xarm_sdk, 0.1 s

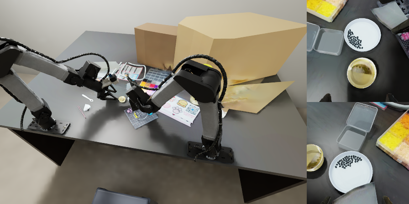R 224 -5 38, 68 44 -59, 57 -82 3, 51. L 231 124 50, 24 -67 -71, -94 -34 1, 58. Camera -326 -203 672, 65 12 -75, 18 -98 0
right.set_servo_cartesian([223.9, -4.7, 38.0, 176.9, -53.8, 37.1])
right.set_gripper_position(469)
left.set_servo_cartesian([231.1, 124.1, 49.5, 179.3, -45.1, -69.4])
left.set_gripper_position(526)

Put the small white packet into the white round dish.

right.set_servo_cartesian([225.5, 4.0, 51.0, 179.4, -56.2, 35.1])
right.set_gripper_position(431)
left.set_servo_cartesian([230.5, 124.0, 50.1, 179.2, -45.3, -69.6])
left.set_gripper_position(529)
